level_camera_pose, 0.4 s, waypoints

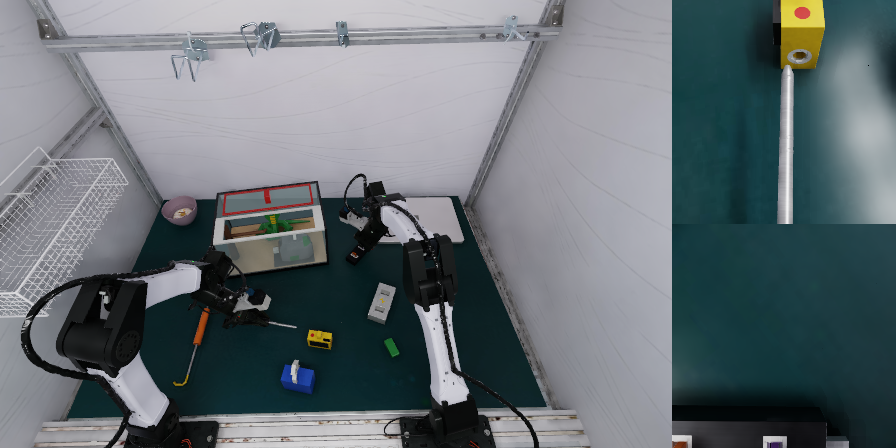R 68 818 650, -29 93 21, 61 1 79, 2. L -207 801 381, 75 64 -15, -19 0 -98, 16. Camera 856, -1 74 67, 100 2 0
R517705412471593521561501579002 L448700345575564485481500402016

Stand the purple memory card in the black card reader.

R517704412472594521560501580016 L448700345575564485481500402000
